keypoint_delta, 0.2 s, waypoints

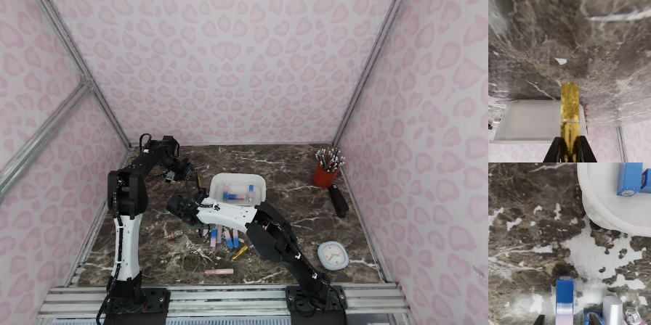R -152 823 376, 1 94 34, 100 -1 2, 36. L -219 814 583, 62 78 -1, 0 1 100, 17. Camera 885, 0 77 64, 100 -1 0

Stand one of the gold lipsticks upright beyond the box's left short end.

R498517509495501499504501499 L500510500500501484500501517
